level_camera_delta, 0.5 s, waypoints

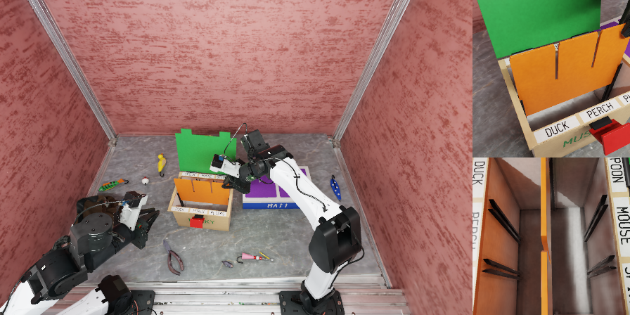R -30 669 429, -67 74 6, 11 2 99, 3. L -231 621 302, 47 42 78, 86 0 -52, 11. Camera 892, 1 77 63, 100 -1 0

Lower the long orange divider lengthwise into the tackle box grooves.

R502550498503500500497 L500500500500500500500
